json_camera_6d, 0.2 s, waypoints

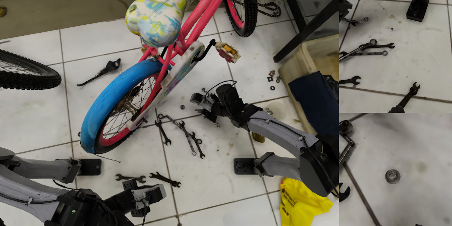R 128 -24 832, -61 -8 79, 36 -91 19, 29. L -43 232 594, 72 -12 68, 34 92 -19, 0. Camera 874, 1 -21 -98
{"right": {"position": [0.128, -0.024, 0.832], "rotation": [-0.705, -0.396, -0.588, 0.358, -0.915, 0.187], "gripper": 0.029}, "left": {"position": [-0.043, 0.232, 0.594], "rotation": [0.606, -0.366, -0.707, 0.337, 0.922, -0.188], "gripper": 0.000}}

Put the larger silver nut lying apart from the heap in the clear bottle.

{"right": {"position": [0.111, -0.028, 0.835], "rotation": [-0.687, -0.393, -0.611, 0.352, -0.916, 0.193], "gripper": 0.042}, "left": {"position": [-0.043, 0.232, 0.595], "rotation": [0.606, -0.366, -0.706, 0.337, 0.922, -0.188], "gripper": 0.000}}
